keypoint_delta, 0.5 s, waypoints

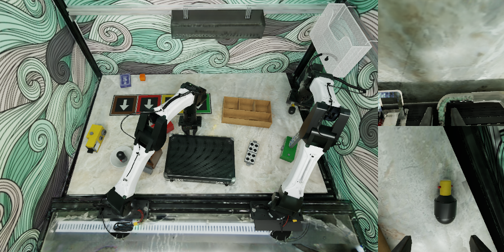R 511 813 606, 10 97 22, 91 1 -42, 57. L -4 855 470, 2 95 -32, 100 -5 -8, 17. Camera 888, -1 85 52, 100 2 0

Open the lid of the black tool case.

R500500500504500498496500502 L498483496499504516509504514
